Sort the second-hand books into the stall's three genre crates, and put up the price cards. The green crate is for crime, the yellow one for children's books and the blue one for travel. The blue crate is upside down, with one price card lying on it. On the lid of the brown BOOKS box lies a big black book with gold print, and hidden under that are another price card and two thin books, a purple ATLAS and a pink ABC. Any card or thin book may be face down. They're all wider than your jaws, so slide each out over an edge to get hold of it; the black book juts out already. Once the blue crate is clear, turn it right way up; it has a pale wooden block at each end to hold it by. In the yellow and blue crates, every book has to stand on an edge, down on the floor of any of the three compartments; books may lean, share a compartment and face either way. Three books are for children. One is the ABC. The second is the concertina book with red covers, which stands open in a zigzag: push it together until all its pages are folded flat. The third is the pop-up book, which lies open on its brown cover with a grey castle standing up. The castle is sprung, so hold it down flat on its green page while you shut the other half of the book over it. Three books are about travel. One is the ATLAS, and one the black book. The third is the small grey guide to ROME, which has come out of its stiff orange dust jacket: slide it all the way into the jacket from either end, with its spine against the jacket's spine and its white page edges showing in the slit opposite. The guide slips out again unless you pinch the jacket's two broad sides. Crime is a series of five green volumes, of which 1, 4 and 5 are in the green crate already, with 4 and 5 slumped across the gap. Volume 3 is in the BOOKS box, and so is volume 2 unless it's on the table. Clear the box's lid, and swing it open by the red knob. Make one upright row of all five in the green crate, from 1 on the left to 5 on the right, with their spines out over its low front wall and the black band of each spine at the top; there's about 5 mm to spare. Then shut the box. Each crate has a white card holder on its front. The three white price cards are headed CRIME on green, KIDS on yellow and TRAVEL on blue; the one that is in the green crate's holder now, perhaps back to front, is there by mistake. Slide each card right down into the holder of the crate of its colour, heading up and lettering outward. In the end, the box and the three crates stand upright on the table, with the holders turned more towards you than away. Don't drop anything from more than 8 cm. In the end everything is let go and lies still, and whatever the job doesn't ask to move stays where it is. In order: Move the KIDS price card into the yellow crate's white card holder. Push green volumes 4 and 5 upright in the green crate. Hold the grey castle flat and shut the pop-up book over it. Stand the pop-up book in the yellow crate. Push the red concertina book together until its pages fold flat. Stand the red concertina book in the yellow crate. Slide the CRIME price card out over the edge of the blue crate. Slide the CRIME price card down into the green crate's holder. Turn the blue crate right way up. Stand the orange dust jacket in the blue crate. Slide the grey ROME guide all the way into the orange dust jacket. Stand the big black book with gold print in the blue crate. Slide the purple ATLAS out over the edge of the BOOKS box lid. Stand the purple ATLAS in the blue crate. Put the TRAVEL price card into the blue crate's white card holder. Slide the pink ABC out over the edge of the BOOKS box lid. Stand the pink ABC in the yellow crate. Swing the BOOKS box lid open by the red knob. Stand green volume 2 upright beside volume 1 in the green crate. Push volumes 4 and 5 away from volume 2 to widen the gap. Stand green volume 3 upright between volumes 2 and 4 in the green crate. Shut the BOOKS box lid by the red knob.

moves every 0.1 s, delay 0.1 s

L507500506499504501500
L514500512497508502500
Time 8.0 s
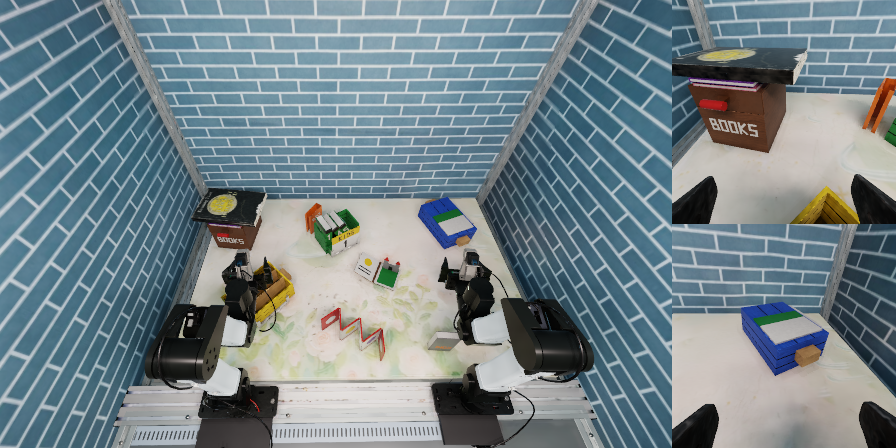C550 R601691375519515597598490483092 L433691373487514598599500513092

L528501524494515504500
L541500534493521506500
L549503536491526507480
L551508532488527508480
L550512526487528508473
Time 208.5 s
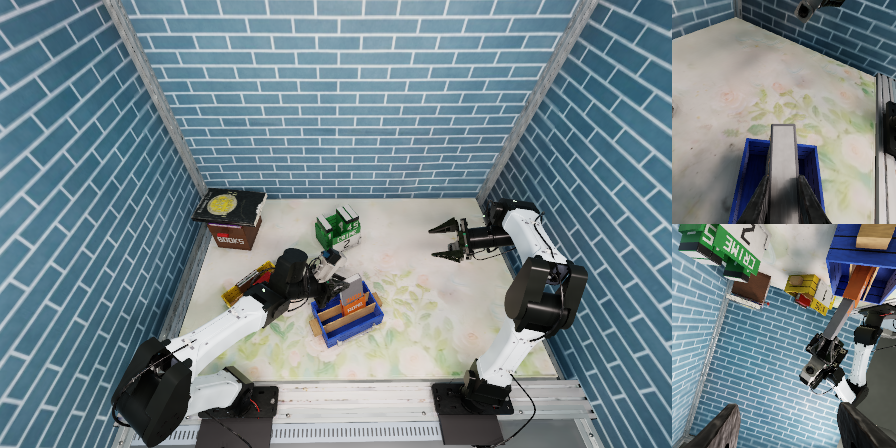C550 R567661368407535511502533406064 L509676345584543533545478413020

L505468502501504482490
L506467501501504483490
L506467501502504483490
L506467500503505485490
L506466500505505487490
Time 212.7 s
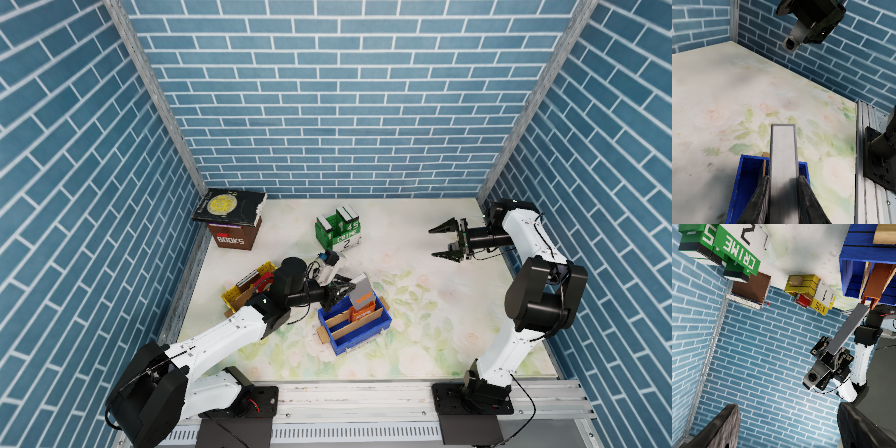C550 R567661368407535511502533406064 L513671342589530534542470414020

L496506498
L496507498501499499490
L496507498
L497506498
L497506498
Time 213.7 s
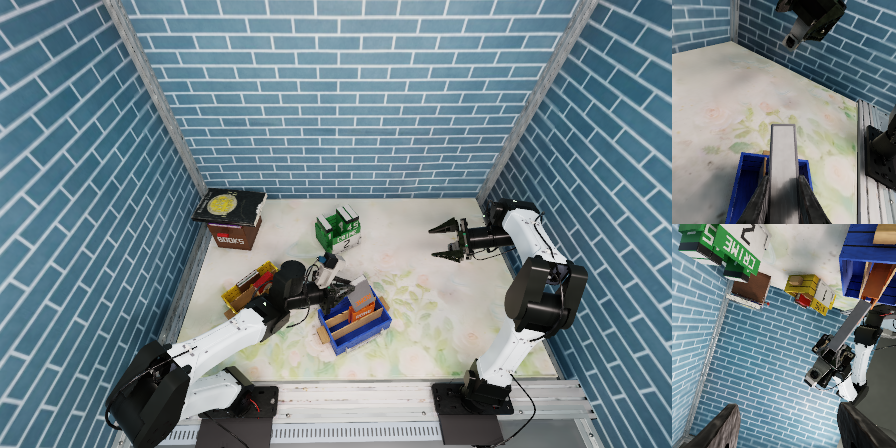C550 R567661368407535511502533406064 L512674341589529534542471414020

L499497500
L499496501
L499497501
hold
hold
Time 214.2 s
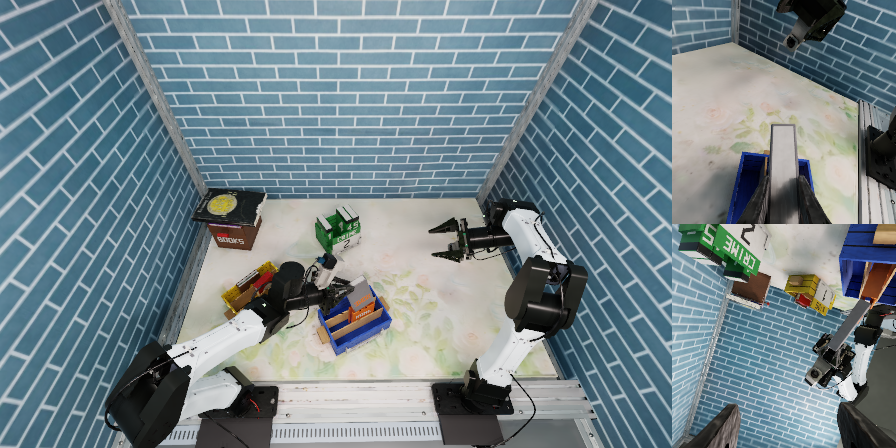C550 R567661368407535511502533406064 L512674341589528535542471414020

hold
L501500498501500501490
L501501497503500502490
L501502495504500502490
L501504494504500503490
L503505493505501504490
L503504493505501504490
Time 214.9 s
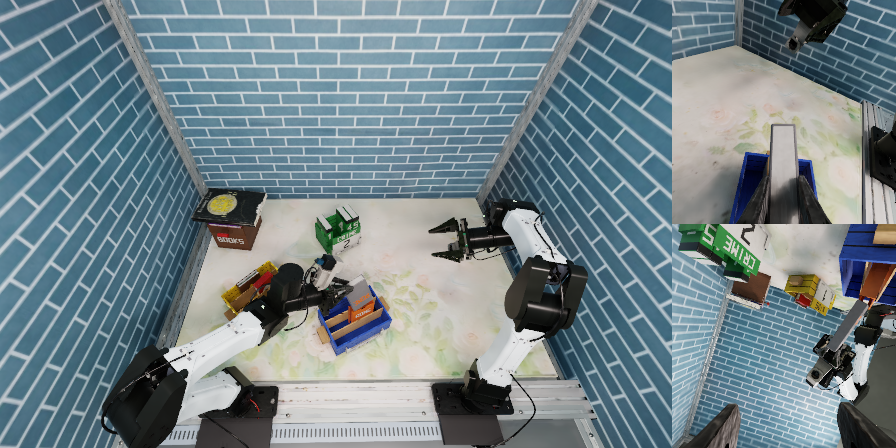C550 R567661368407535511502533406064 L511673341589528537544473414020

L503504493505501504490
L502506493505501504490
L502507493505501504490
L502507493505501505490
L503506494505501505490
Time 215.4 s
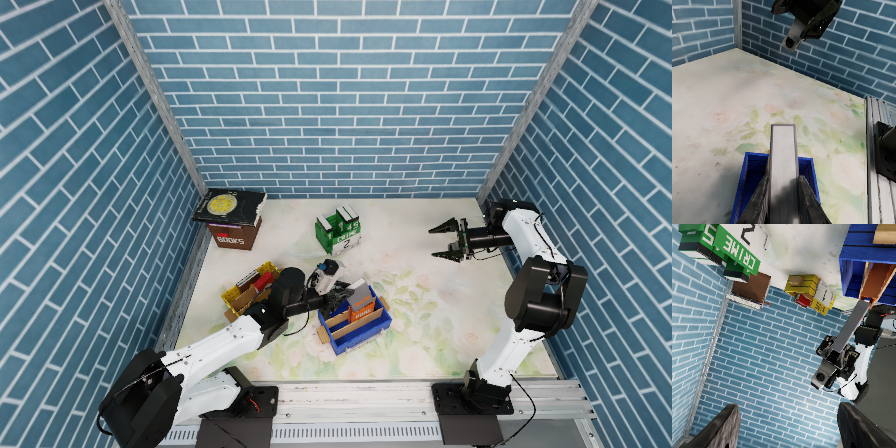C550 R567661368407535511502533406064 L512674339588528538544480413020

L503505494505501506490
L503507494504500506490
L503508494503500507490
L504508494502501508490
L504509495501501508490
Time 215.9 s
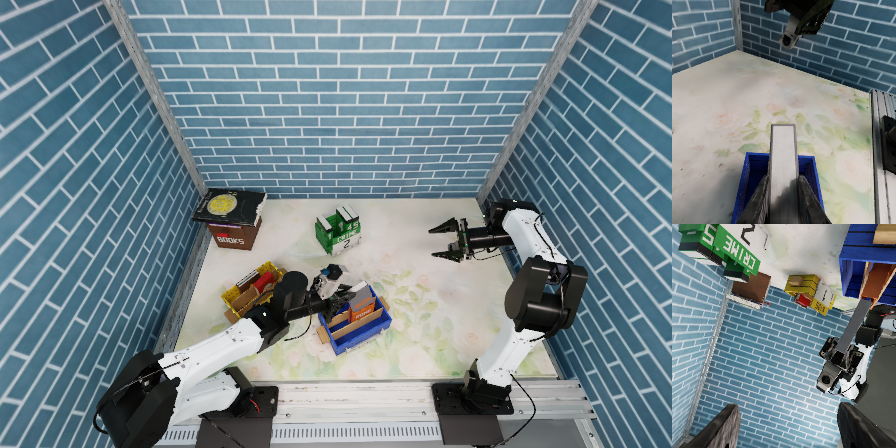C550 R567661368407535511502533406064 L513674337587530540545487412020

L505507497500501508490
L506504499499501507490
L506504501498501508490
L507504501498502508490
L508505501497502508490
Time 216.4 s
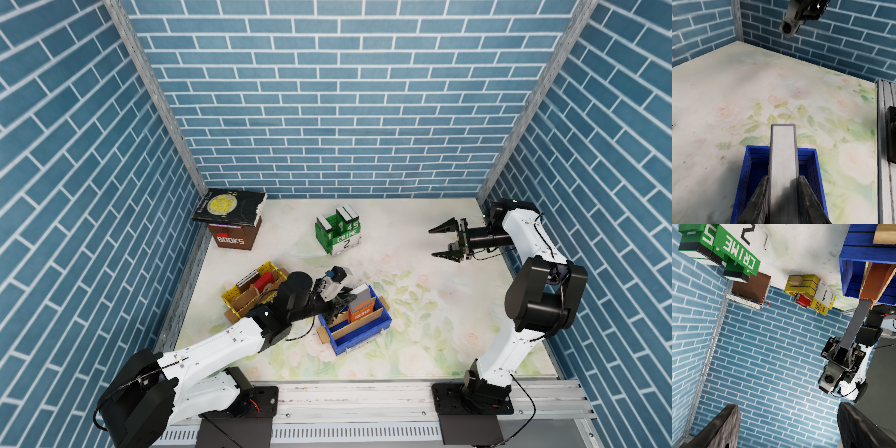C550 R567661368407535511502533406064 L514676337585535540546489412020

L508506500497502507490
L507506500497502507490
L507506500498502507490
L506504499498502506490
L505503498499502504490
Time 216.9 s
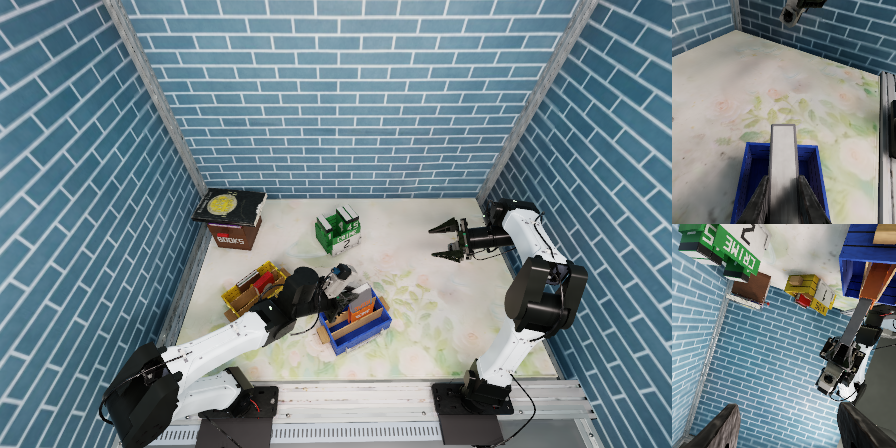C550 R567661368407535511502533406064 L515677338583541538546489412020

L504503498499502504490
L504503498499502503490
L505502498500502503490
L504501499
L503501499
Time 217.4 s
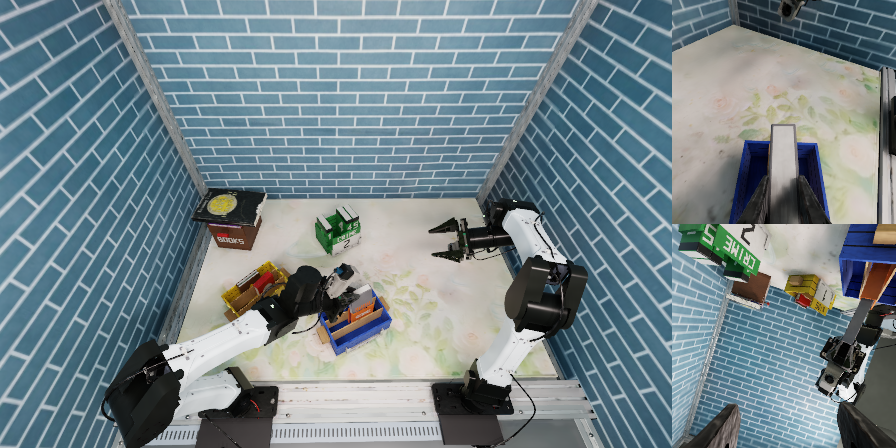C550 R567661368407535511502533406064 L516677337582543537546490412020

hold
hold
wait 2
L501504499501499501490
L503508498502499502490
L503515498
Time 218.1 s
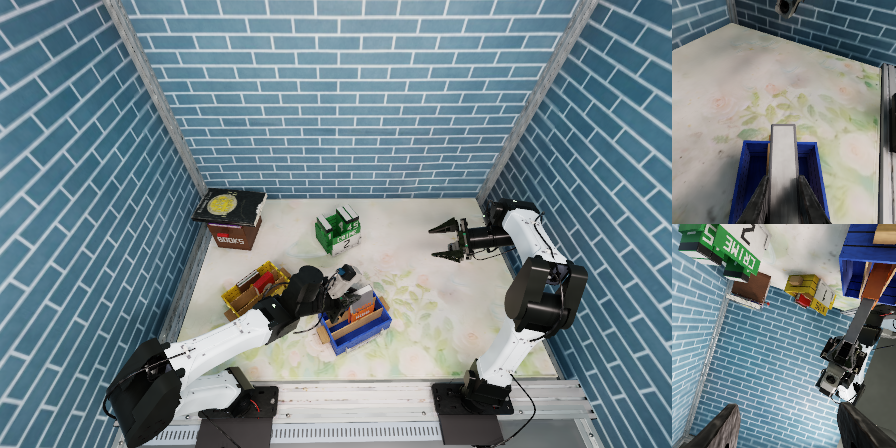C550 R567661368407535511502533406064 L517678337582544537545491411020

L502522499
L500528500
L499530499
L499529498
L500526498
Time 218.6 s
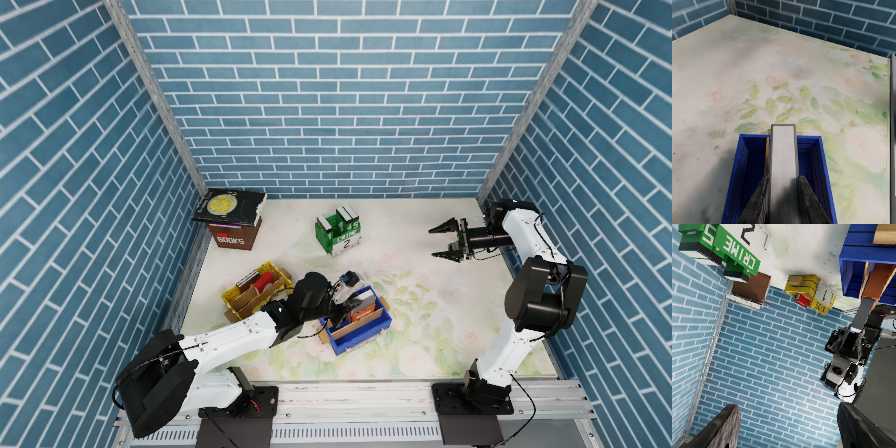C550 R567661368407535511502533406064 L518685337580546537546493411020

L500524499
L500522499
L500514499
L500506499502500497490
L499501499502500497514
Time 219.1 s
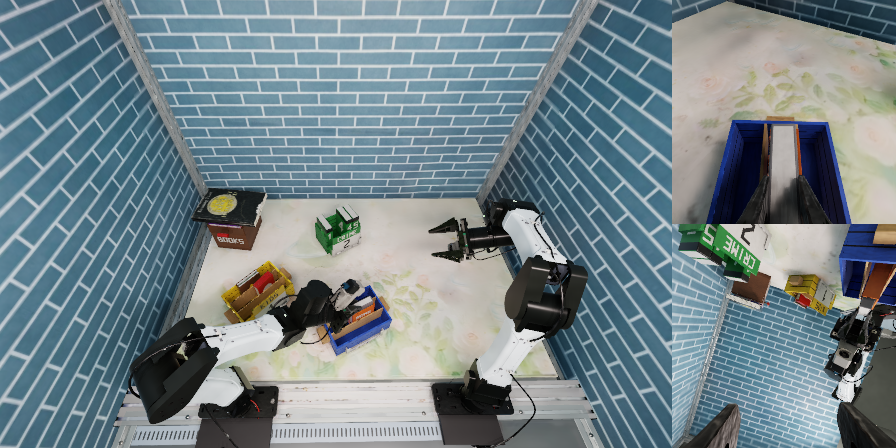C550 R567661368407535511502533406064 L518694337580547537546493411020

L498501499501499497513
L498503498501499498511
L496507497
L496508497
L497506498
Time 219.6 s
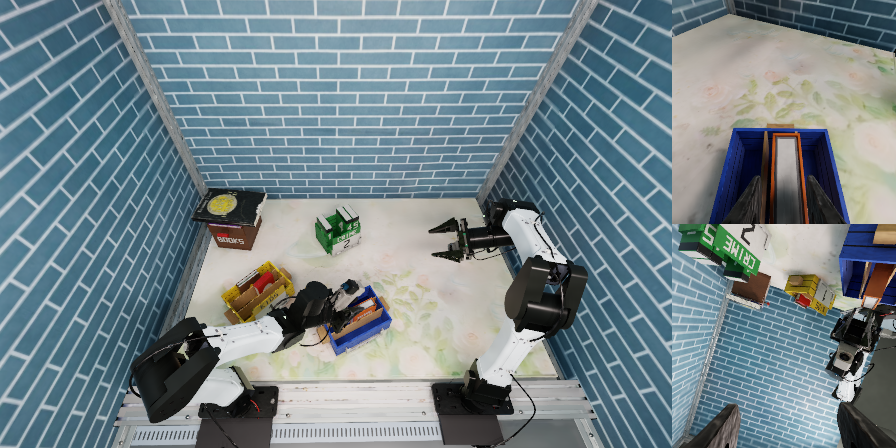C550 R567661368407535511502533406064 L519693337581544539545494411032

L493500497
L488497495
L483493493
L483491492
L484495493
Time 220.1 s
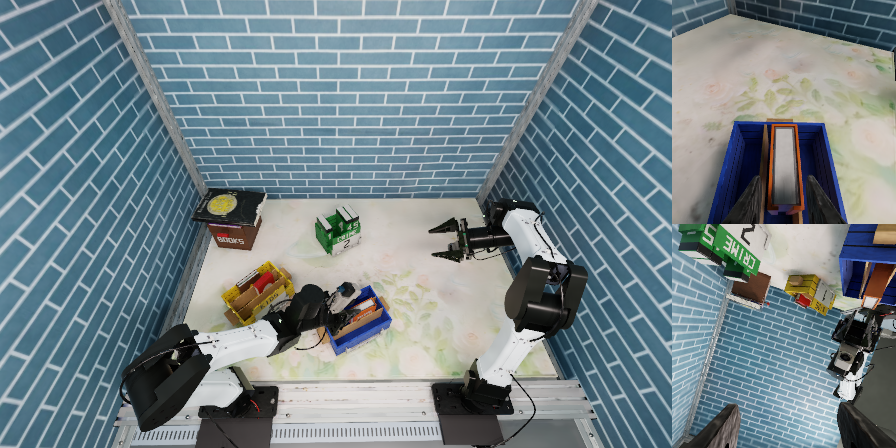C550 R567661368407535511502533406064 L516691335582542540546495411032

L486500493497501503500
L488505493496501503500
L488504493497501503500
L489503493497502503500
L488502493498502503500
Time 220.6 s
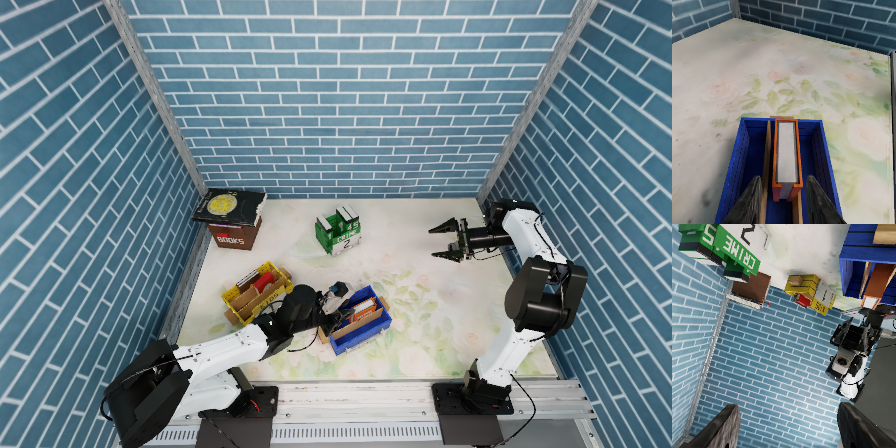C550 R567661368407535511502533406064 L512689333581542540547494412032

L489501494498502502500
L492503495498502502500
L495505496498502503500
L496506496498502503500
L497505497499501503500
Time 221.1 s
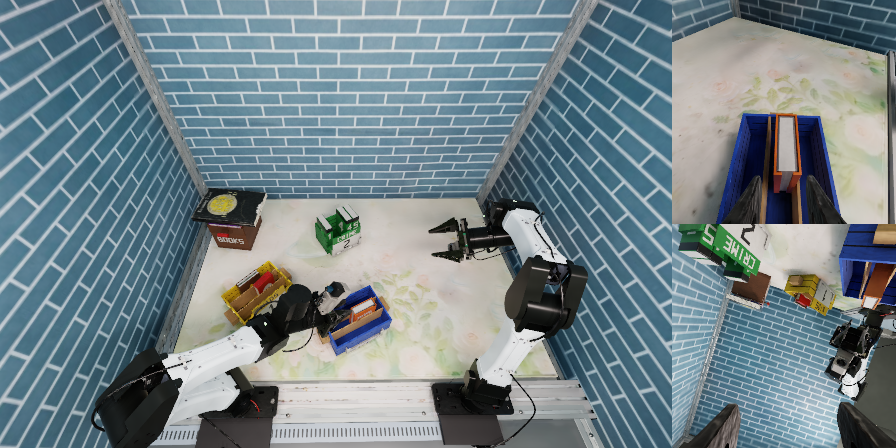C550 R567661368407535511502533406064 L510688333581543539546493412032

L497503497
L498502498
L498500499
hold
hold
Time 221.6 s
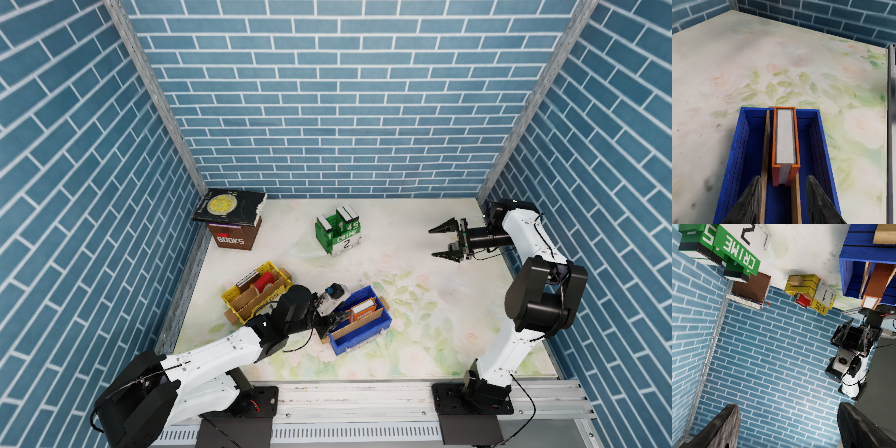C550 R567661368407535511502533406064 L509689332581545538546493411032

hold
hold
L501498500
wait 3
L500495510504498500500
L499491519508495501500
L494487540517488505500
L489482558524482508500
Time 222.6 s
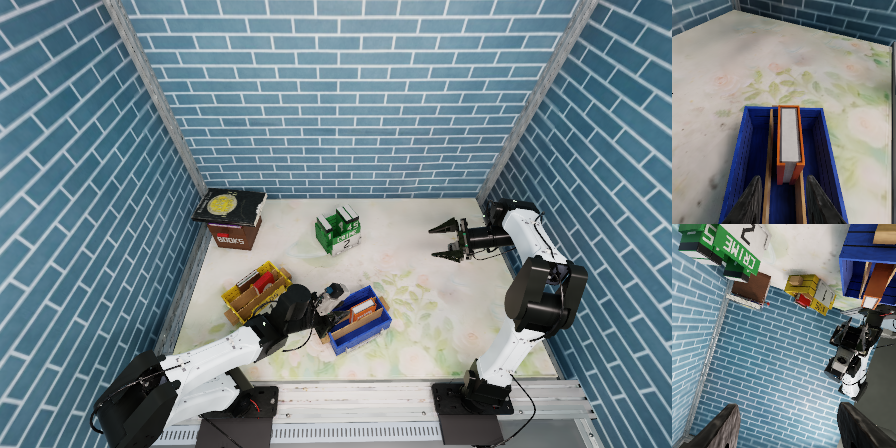C550 R567661368407535511502533406064 L508689333579545541547496412032

L479483575530476515500
L470485584534472521500
L461488585534469528506
L454489584533468532506
L446486580531466536508
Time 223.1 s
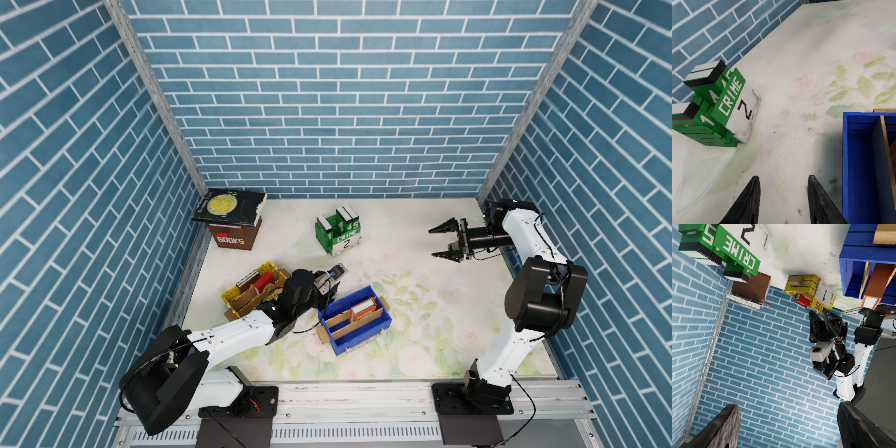C550 R567661368407535511502533406064 L499689359553544573564536432035

L440483578530465539505
L433481571526462541507
L428481566523460543505
L423480557518457543506
L420481549514455542500
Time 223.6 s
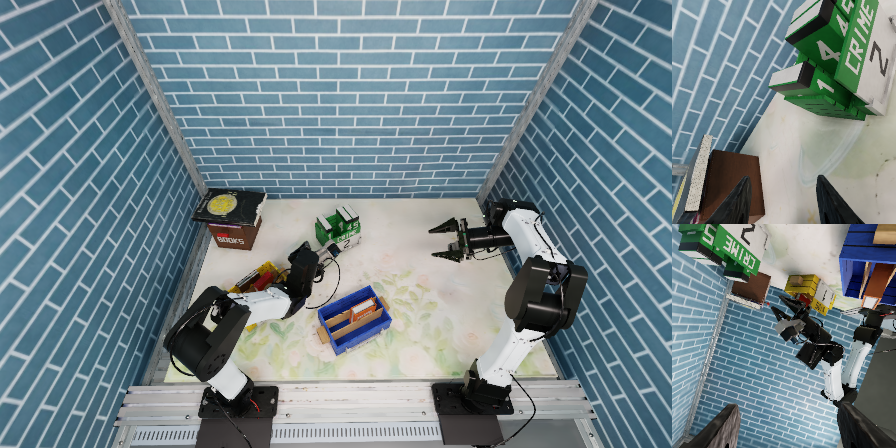C550 R567661368407535511502533406064 L477688386497531595552582474046

L425482536510457537500
L430483526507459532500
L440486515504463525500
L448489509502467520500
L454493505501470515500
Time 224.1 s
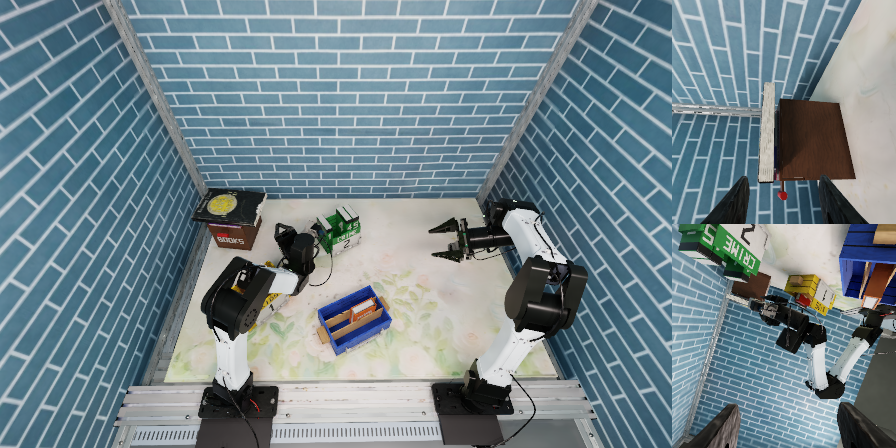C550 R567661368407535511502533406064 L452684401445510583517599499049

L456497504499472512500
L462500504499477509500
L466502504499481506500
L479503501499488504500
L489504500500493502500
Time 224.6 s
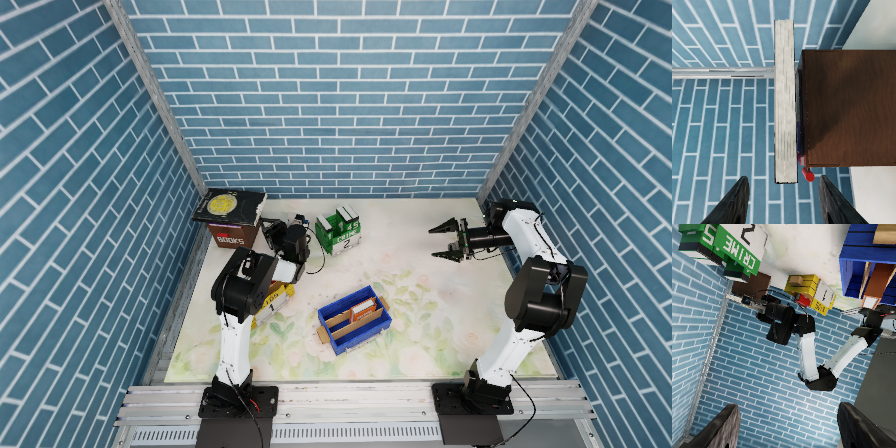C550 R567661368407535511502533406064 L438682403424502564503600500049

L497504499500496501500
L499505500500497500500
L499507500
L499507500
L499506500
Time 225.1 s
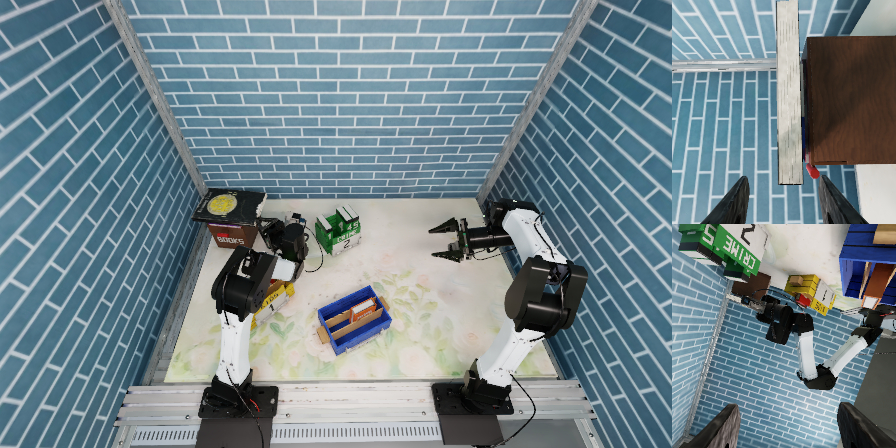C550 R567661368407535511502533406064 L436682403421501562501600500049

L500504500
hold
hold
hold
hold
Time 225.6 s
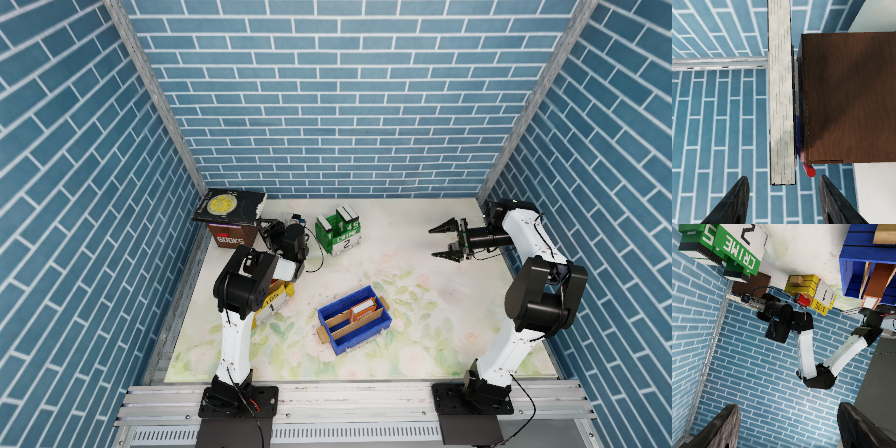C550 R567661368407535511502533406064 L436683403420501560501600499049

hold
L493500505
L486500509501500500500
L479500515
L474500518
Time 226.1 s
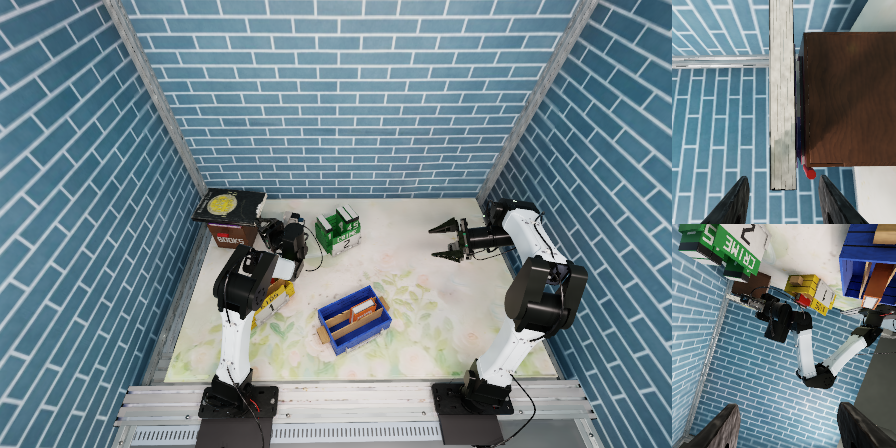C550 R567661368407535511502533406064 L434683404420501559502600501049

L477499518
L482499517
L491500513499503501500
L497502509498503501500
L501503505497503501460
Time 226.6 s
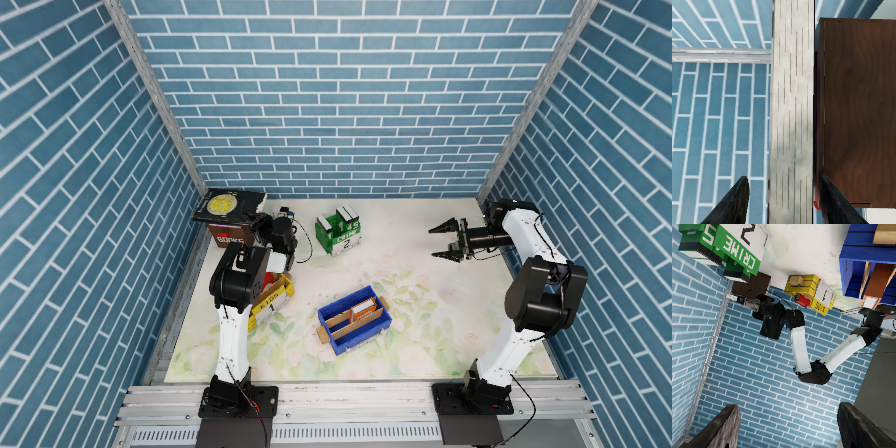C550 R567661368407535511502533406064 L425683409418500558502600504049

L501502503497502501460
L500502503497502501470
L501502503498502501481
L501501503499502500481
L501501502500502500481
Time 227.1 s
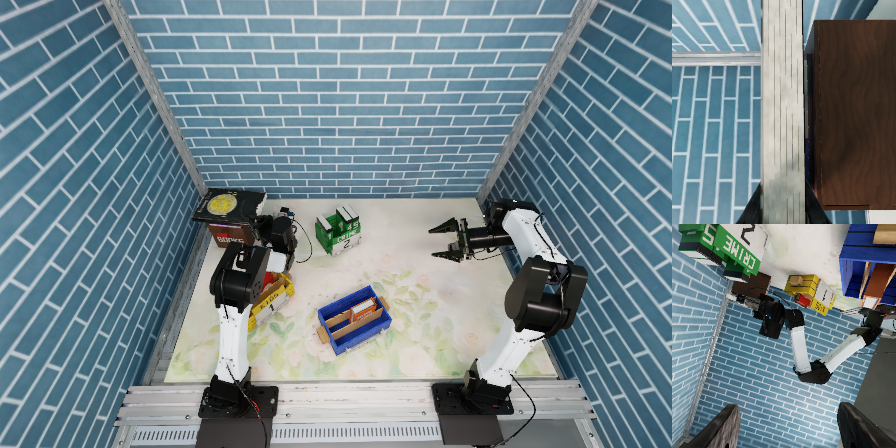C550 R567661368407535511502533406064 L425683410419500558501600501020

L501501502
L501501502
L501493502
L501485502
L501478502
L501472501
L501473500
L501474499
L501476498503500500490
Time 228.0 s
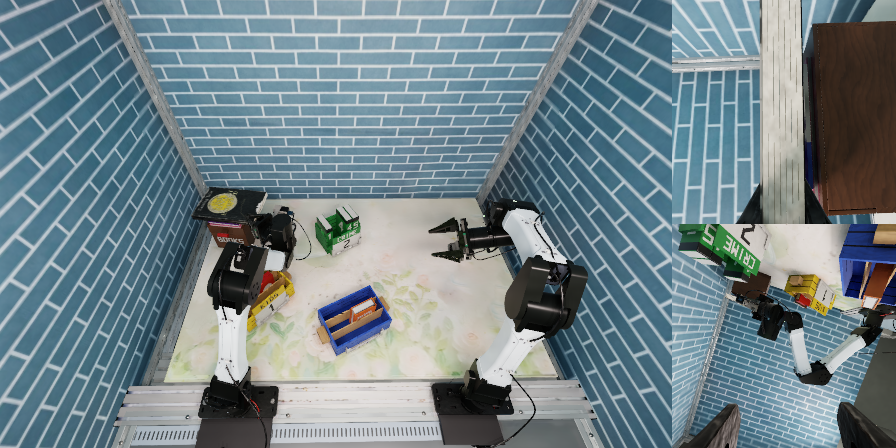C550 R567661368407535511502533406064 L425682411420502559501600498020

L501476498504500500490
L501476498504500500490
L501476498504500500490
L501477498505499500490
L500479497505499499490
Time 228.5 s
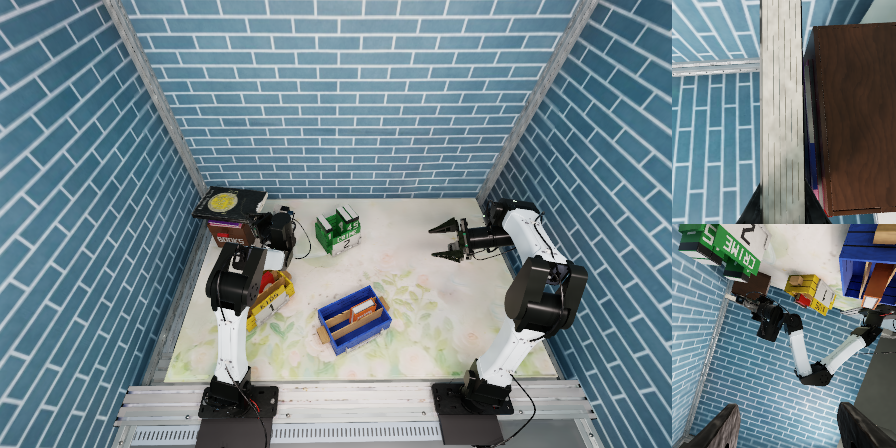C550 R567661368407535511502533406064 L425681411421503561501600495020

L499481497506498499490
L498483497506497499490
L498487497506497499490
L498492498505497499490
L499496498503498499490
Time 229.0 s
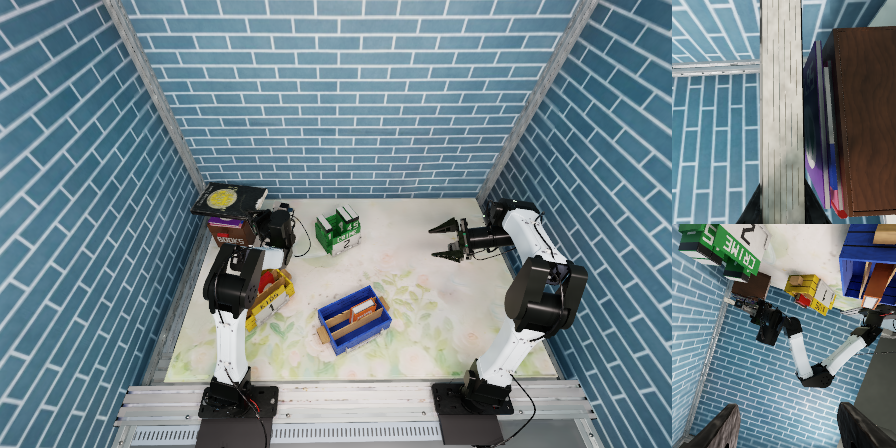C550 R567661368407535511502533406064 L425677411421502561501600498020

L499497499
hold
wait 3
L507495503500504499490
L514491505500507498490
L520487507498511497490
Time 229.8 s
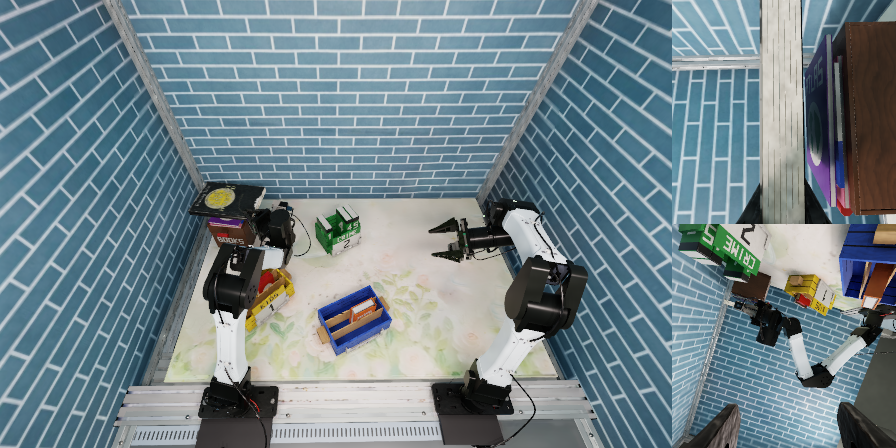C550 R567661368407535511502533406064 L425676410420501559501600500020

L526486509497514496490
L530488510495517495490
L530493509493517495490
L530497507492517495490
L530500505491517494490
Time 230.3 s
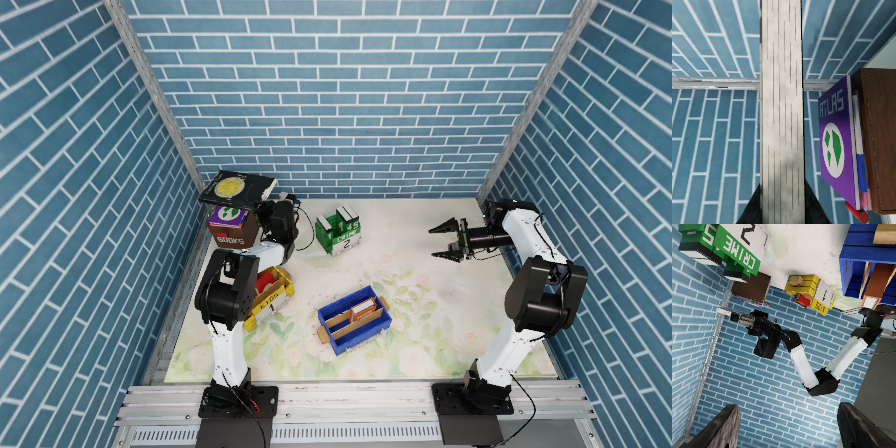C550 R567661368407535511502533406064 L433666412430505571507600501020

L530500503491517494490
L530499501491517493490
L530497498491516492490
L530496496492516491490
L530496494492515490490
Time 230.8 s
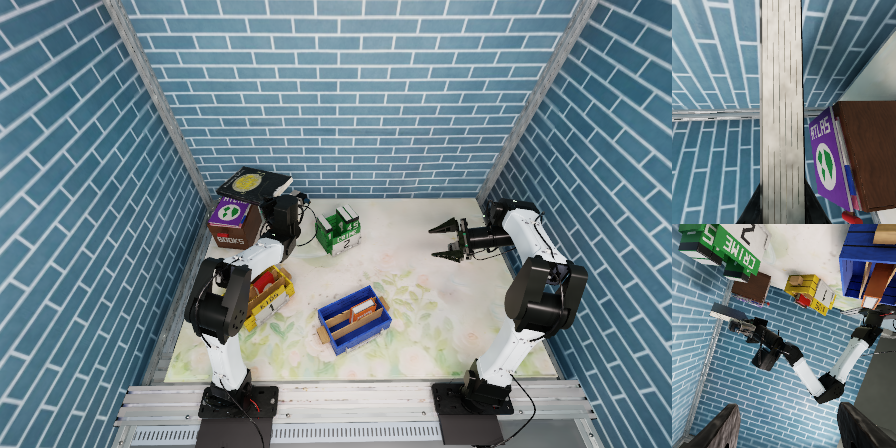C550 R567661368407535511502533406064 L443662413446515583515599491020

L529497493492515490490
L528497491492515490490
L528498489492514490490
L527498487492513489490
L527496486492513489490
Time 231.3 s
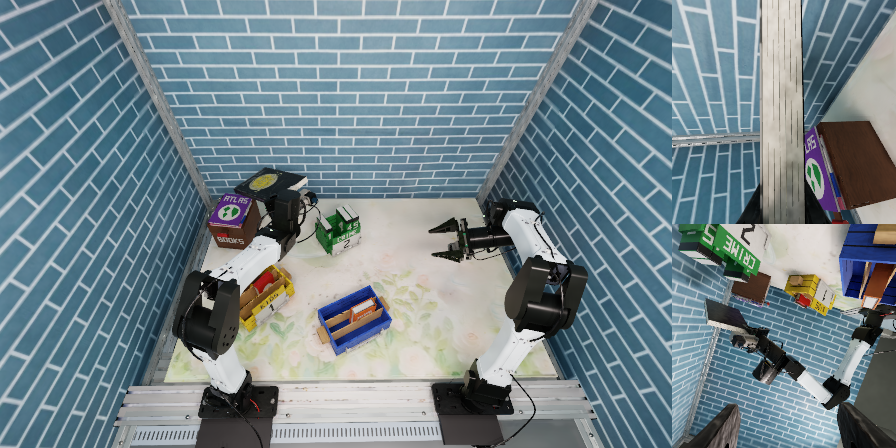C550 R567661368407535511502533406064 L453657409464527589524595481020

L528495483491514487490
L529494480491514486490
L533493473489516483490
L538492466487517480490
L539493461485518479490
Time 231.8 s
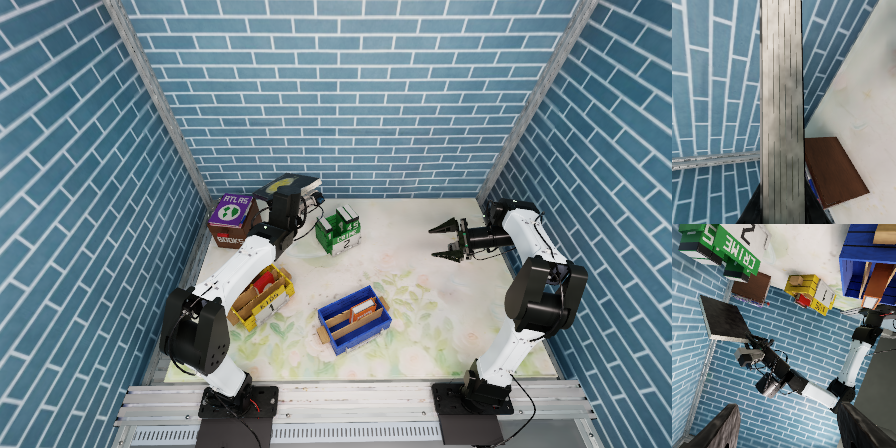C550 R567661368407535511502533406064 L463652402485539591535588468020

L539494458484517478490
L536497456483516479490
L534501455481515479490
L532504453480515480490
L531506451479514481490
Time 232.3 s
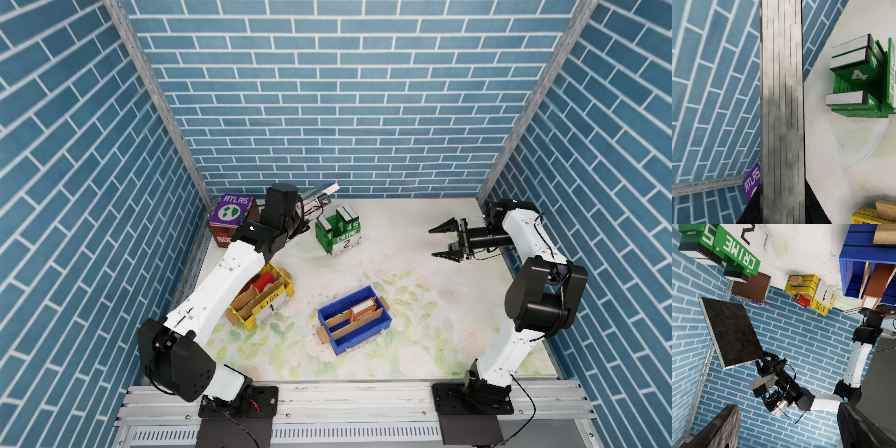C550 R567661368407535511502533406064 L475645386515552584548571448020

L531508448477514481490
L530510446475513482490
L532515436469514481490
L533521426463515480490
L531527421458514481490
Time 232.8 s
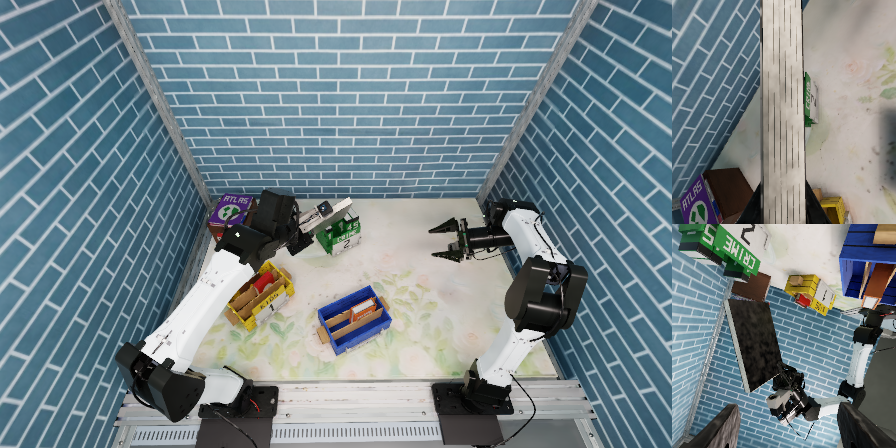C550 R567661368407535511502533406064 L485644367539564566553543427020

L528531419455513484490
L521531433461511488490
L515529447467508492490
L510523465477506495490
L507521477483504498490
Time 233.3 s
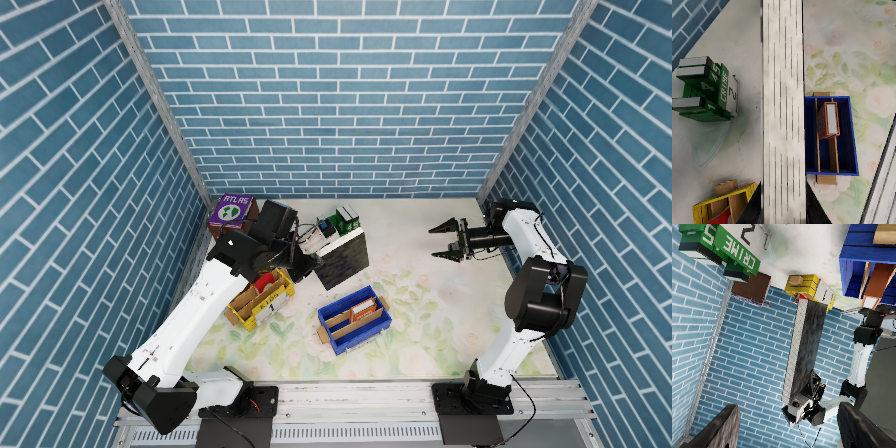C550 R567661368407535511502533406064 L492649345557574536549505413020

L507520484486504499490
L506520487488504500490
L506520488489504500490
L506520488489505500490
L505517489490504500490
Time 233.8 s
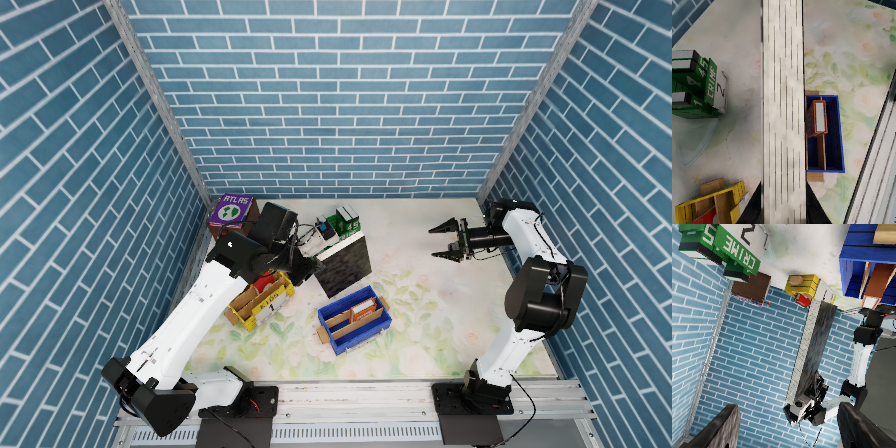C550 R567661368407535511502533406064 L492651342558575532548499413020

L504512493493503500490
L504508497495502500490
L502506500
L501503500
hold
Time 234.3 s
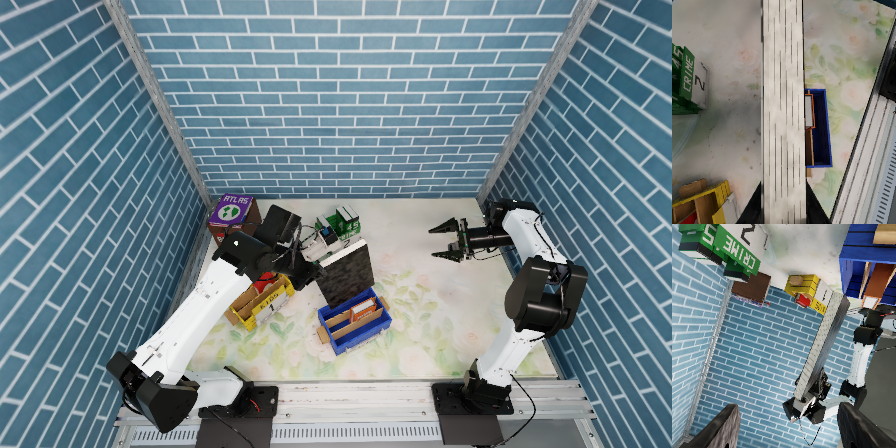C550 R567661368407535511502533406064 L494654340559577524546492411020

hold
hold
L498508500
L496516499500500502490
L495522498
L494520498
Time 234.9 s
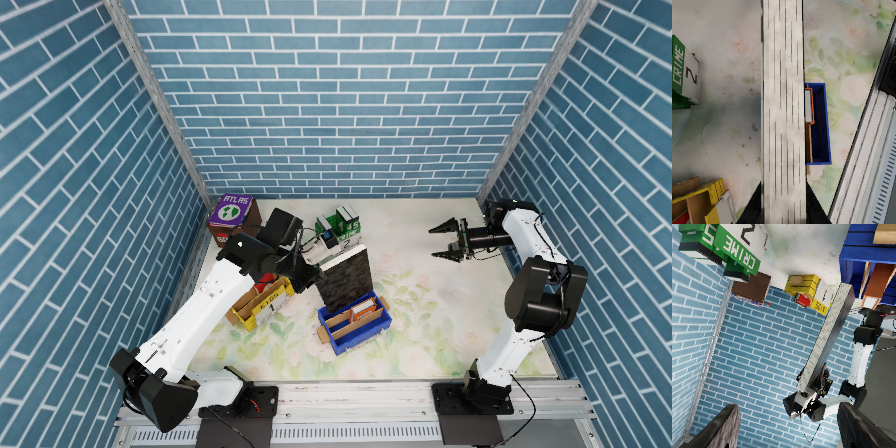C550 R567661368407535511502533406064 L493659339558579520546490412020

L494514499505500499490
L493511499505500499490
L500510502504500501490
L506512505502500503490
L511511508501500506490
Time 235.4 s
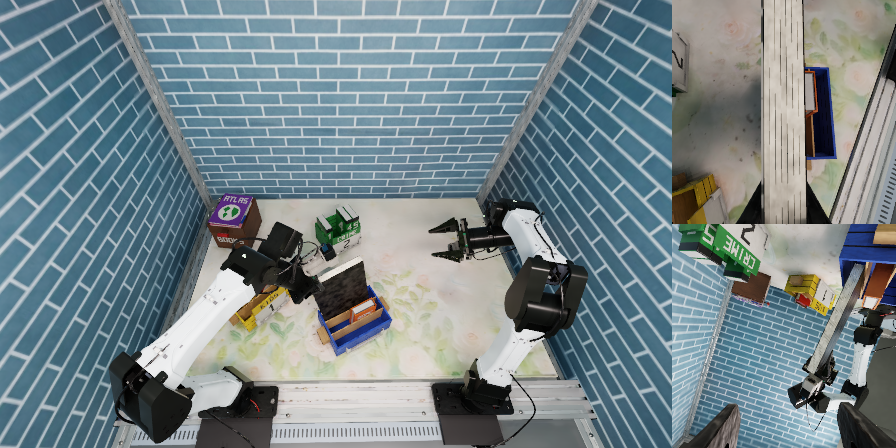C550 R567661368407535511502533406064 L492668337557580520545489412020

L514512511499500508490
L513512512498499509490
L513506511499499508490
L509503509500499507490
L507504507501499506490
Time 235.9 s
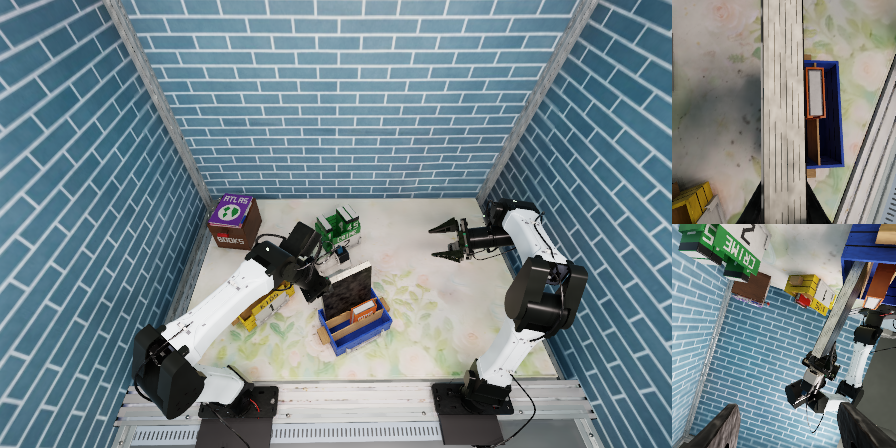C550 R567661368407535511502533406064 L498674340550586515544490411020

L502502505501498504490
L499500504501498503490
L498497504502498502514
L498497504502498502513
L498497504502498502512
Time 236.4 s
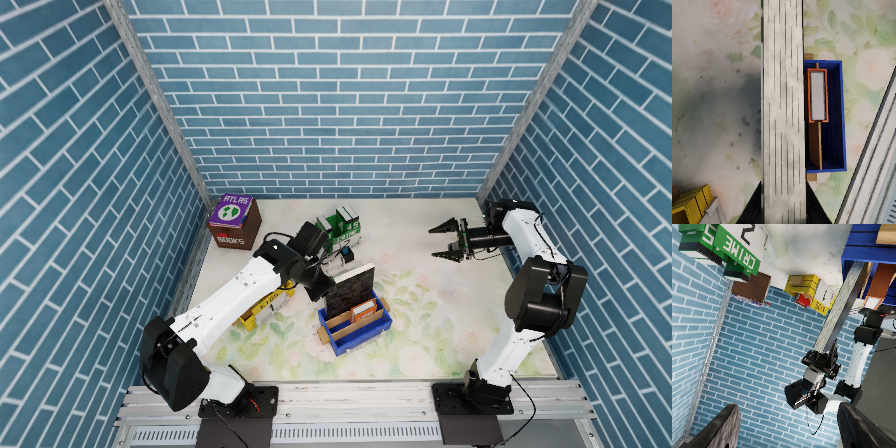C550 R567661368407535511502533406064 L499675340548587515544491411026

L496500502500498504500
L494502500499499504500
L493505499499499505500
L488499497498499505500
L485491496498499504500
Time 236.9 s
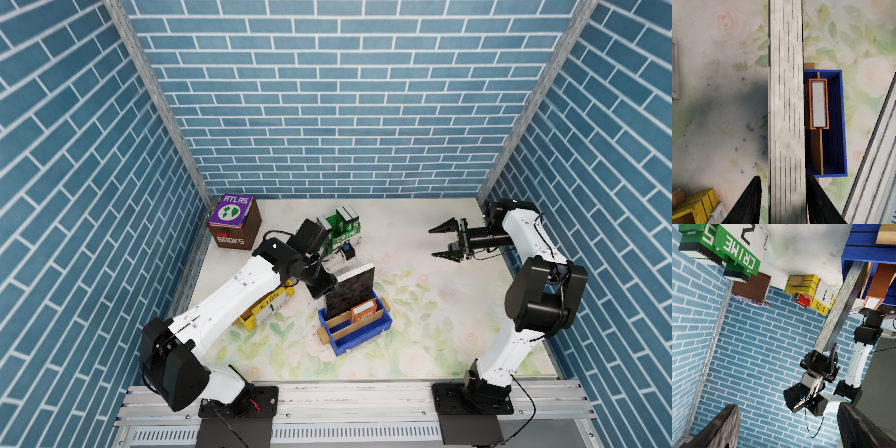C550 R567661368407535511502533406064 L500673341548586517545492411032

L482477495
L479469493
L480469493
L483472490
L488483490
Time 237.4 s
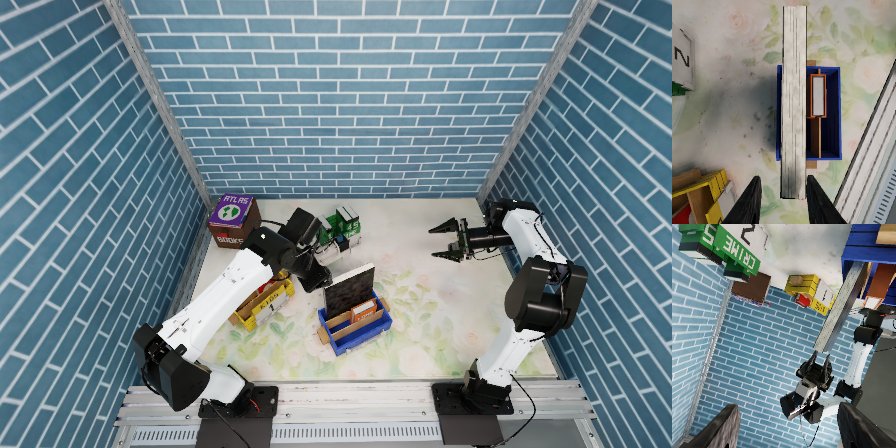C550 R567661368407535511502533406064 L495663341546587518547493412032

L491493491
L494500493
L495500495
L497499496
L497499497
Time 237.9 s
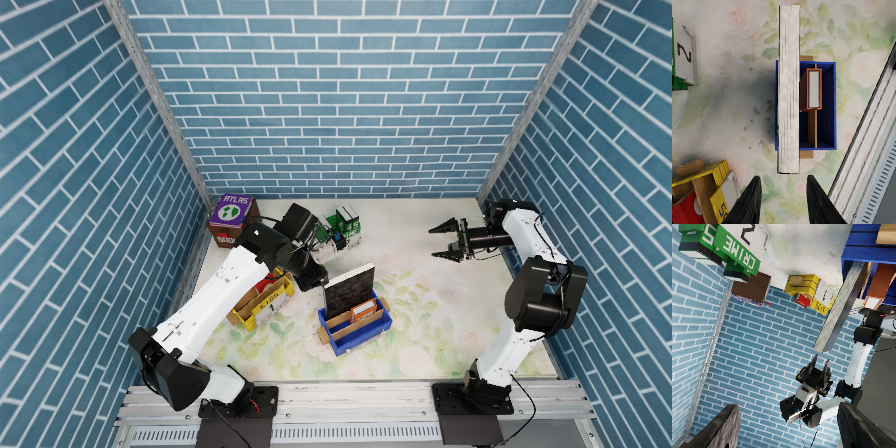C550 R567661368407535511502533406064 L493661339545588516547493412032

L498498497
L499498498
L500499498
hold
hold
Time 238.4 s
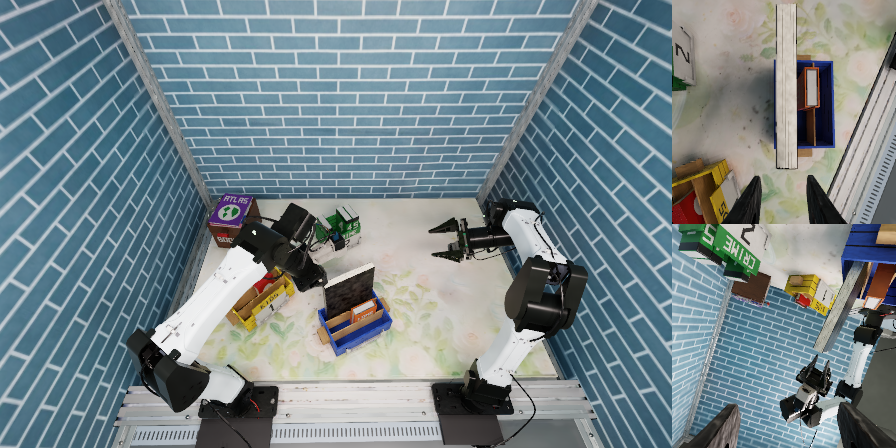C550 R567661368407535511502533406064 L493660339546587516546492411032

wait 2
L496499509501497500500
L492498519502494500500
L482497539504487499500
L475496555505483499500
L466500569505479500496
